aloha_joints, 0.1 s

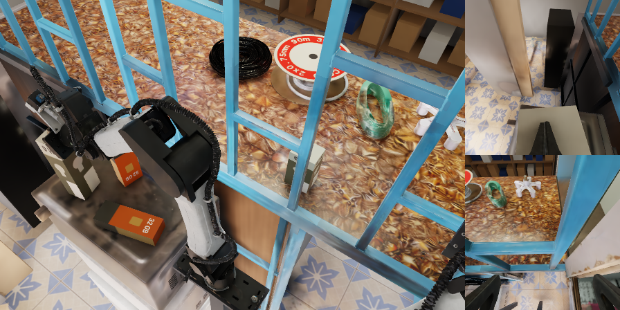R joints -42 39 65 -67 -33 -26, 188 -218 325, 83 -2 -55, -2 -100 0, 94. L joints 86 98 58 13 -9 -6, 10 667 186, -9 89 -44, 99 12 3, 0. Camera -231 -22 828, 52 36 -78, 57 -82 0
[1.498, 1.702, 1.010, 0.229, -0.159, -0.107, 0.00, -0.741, 0.685, 1.133, -1.174, -0.582, -0.450, 1.00]

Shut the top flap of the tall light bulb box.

[1.481, 1.669, 0.955, 0.278, -0.160, -0.082, 0.00, -0.741, 0.685, 1.133, -1.174, -0.582, -0.450, 1.00]
